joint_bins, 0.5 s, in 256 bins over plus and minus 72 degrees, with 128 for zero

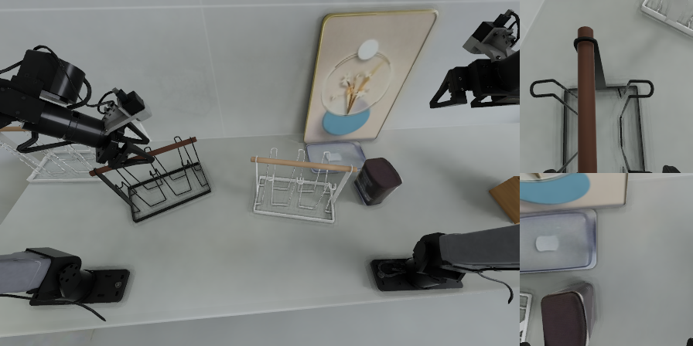R joints -14 77 98 -83 -7 -12, 281 -449 306, 46 1 -89, 0 -100 -2, 91. L joints -17 70 64 -54 29 42, 257 242 208, 28 -58 -77, -91 -41 -2, 64. Camera -87 -14 568, 59 -2 -81, -4 -100 0

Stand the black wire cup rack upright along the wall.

128 128 128 128 128 128 254 125 131 119 141 126 125 134
